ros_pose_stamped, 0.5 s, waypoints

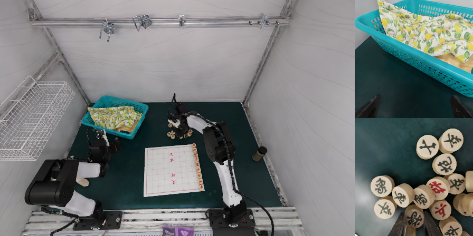R 463 -70 21, 26 26 -93, 71 -70 0, 25. L 376 330 79, 88 21 -42, 24 -97 1, 93. Camera -127 -52 872, 64 -1 -77, -2 -100 0
right_pose: {position: {x: 0.4633, y: -0.0697, z: 0.0210}, orientation: {x: -0.907, y: -0.378, z: -0.171, w: 0.071}}
right_gripper: {position: 0.0247}
left_pose: {position: {x: 0.3764, y: 0.3300, z: 0.0788}, orientation: {x: -0.837, y: -0.103, z: -0.534, w: 0.062}}
left_gripper: {position: 0.0934}

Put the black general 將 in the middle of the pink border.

right_pose: {position: {x: 0.4440, y: -0.0430, z: 0.0904}, orientation: {x: -0.897, y: -0.375, z: -0.224, w: 0.074}}
right_gripper: {position: 0.0203}
left_pose: {position: {x: 0.3765, y: 0.3300, z: 0.0789}, orientation: {x: -0.837, y: -0.103, z: -0.534, w: 0.063}}
